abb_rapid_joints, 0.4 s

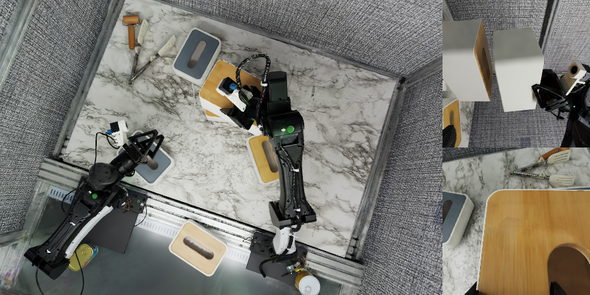R joints 29 125 148 -80 -37 -37, 381 18 316, 10 74 -67, 98 -20 -7, 50. L joints -18 20 17 3 12 -90, 233 189 261, 86 -51 0, 0 0 100, 93. Camera 167 -29 1199, 10 3 -99, 31 -95 0
T_ROB_R: MoveAbsJ [28.8,125.0,148.0,-79.9,-36.8,-37.4], vmax, fine, tool0;
T_ROB_R: g_MoveTo 50.0;
T_ROB_L: MoveAbsJ [-17.9,19.9,17.0,3.2,12.2,-90.1], vmax, fine, tool0;
T_ROB_L: g_MoveTo 93.2;

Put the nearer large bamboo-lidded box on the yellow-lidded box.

T_ROB_R: MoveAbsJ [28.2,126.0,149.0,-76.8,-35.3,-37.1], vmax, fine, tool0;
T_ROB_R: g_MoveTo 31.5;
T_ROB_L: g_MoveTo 93.6;
